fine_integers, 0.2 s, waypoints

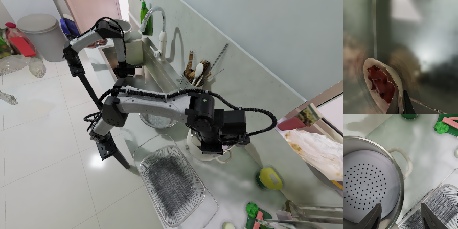R 378 -651 460, 36 -30 -88, -65 -76 0, 55. L 287 336 28, 0 64 -77, 13 -76 -64, 6. Camera 101 -679 953, 35 39 -85, 85 -52 11
37823,-65108,46020,27176,-10008,6826,5506,28730,33615,2836,-24388,-1620,-619,615

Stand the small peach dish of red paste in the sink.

38299,-65673,44921,27159,-10060,6867,5544,28730,33615,2836,-24388,-1620,-619,2362
